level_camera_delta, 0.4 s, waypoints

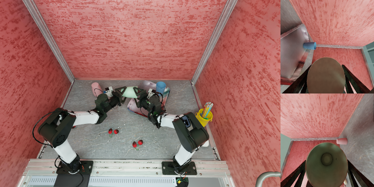R -27 665 546, -65 2 76, 1 100 -2, 93. L -91 666 560, 66 1 75, 0 -100 1, 69. Camera 895, 1 77 63, 100 -1 0

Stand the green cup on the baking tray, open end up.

R495502508499501499501 L500500500500500500488
